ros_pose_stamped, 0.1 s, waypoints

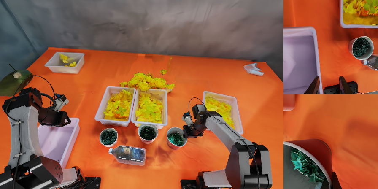R 249 -262 87, 6 24 -97, 16 -96 -22, 6. L 235 388 245, 31 -19 -93, -10 -98 17, 33. Camera -88 15 834, 66 -1 -75, 2 -100 3
right_pose: {position: {x: 0.2492, y: -0.2619, z: 0.0867}, orientation: {x: -0.989, y: -0.079, z: -0.038, w: 0.117}}
right_gripper: {position: 0.0060}
left_pose: {position: {x: 0.2346, y: 0.3878, z: 0.2453}, orientation: {x: 0.982, y: -0.037, z: 0.159, w: 0.092}}
left_gripper: {position: 0.0325}

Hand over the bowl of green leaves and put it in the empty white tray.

right_pose: {position: {x: 0.2447, y: -0.2682, z: 0.1415}, orientation: {x: -0.988, y: -0.078, z: -0.062, w: 0.117}}
right_gripper: {position: 0.0049}
left_pose: {position: {x: 0.2418, y: 0.3559, z: 0.2481}, orientation: {x: 0.983, y: -0.018, z: 0.160, w: 0.088}}
left_gripper: {position: 0.0321}
